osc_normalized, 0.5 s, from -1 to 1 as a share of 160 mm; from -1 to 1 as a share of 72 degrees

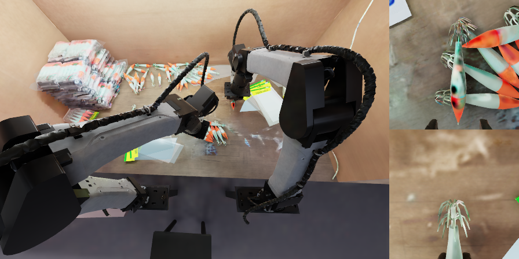R 414 -143 36, 11 0 -99, -2 -100 0, 14. L 249 22 66, 26 -11 -96, -38 -92 0, 34. Camera 29 6 568, 40 4 -91, 2 -100 -4

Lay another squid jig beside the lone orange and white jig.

[-0.004, 0.000, -0.058, 0.000, 0.000, 0.000, 1.00, 0.036, -0.012, -0.122, 0.000, 0.000, 0.000, 0.29]
